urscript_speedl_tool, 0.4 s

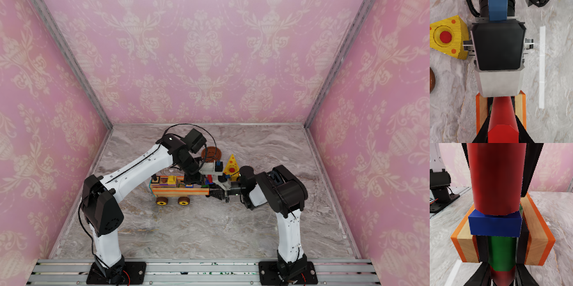R -41 796 406, -99 11 -1, -1 -4 100, 26. L -56 712 403, 36 93 0, -1 1 -100, 22. Camera 872, -1 77 64, 100 1 0

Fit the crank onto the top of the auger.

speedl(in_tool([0.000, 0.000, 0.000, -0.01, -0.01, 0.00]), a=5) # right
rq_move(212) # right
speedl(in_tool([0.001, 0.000, 0.000, -0.01, 0.00, 0.00]), a=5) # left
rq_move(224) # left
